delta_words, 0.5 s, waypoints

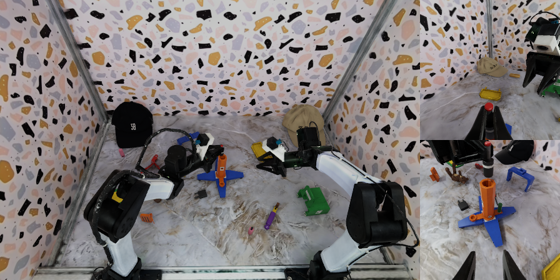R 208 703 496, -85 49 21, 24 -1 97, 30. L 53 660 526, 84 -1 55, 55 0 -84, 8. Camera 867, 2 76 65, 100 -3 0

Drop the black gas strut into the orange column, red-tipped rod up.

R down 1 tipaway 0 open 1 L right 4 down 8 near 2 tipnear 1 cw 1 close 8
